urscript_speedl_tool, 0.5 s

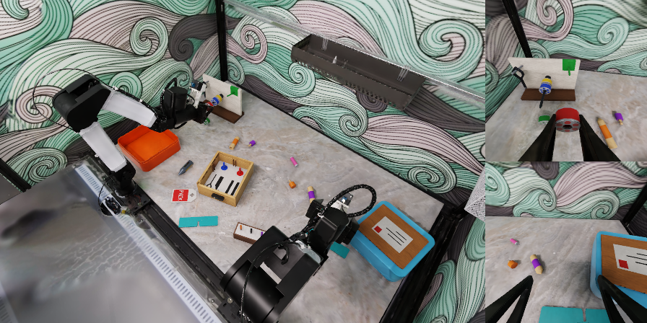R 277 707 395, 53 39 75, 81 4 -59, 95. L -139 671 836, 56 36 75, 81 -4 -59, 34. Camera 821, 0 77 64, 100 0 0

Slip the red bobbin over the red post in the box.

speedl(in_tool([0.000, 0.000, 0.000, 0.00, 0.00, 0.00]), a=5) # right
rq_move(0) # right
speedl(in_tool([-0.025, 0.090, -0.039, 0.02, -0.45, -0.03]), a=5) # left
rq_move(180) # left
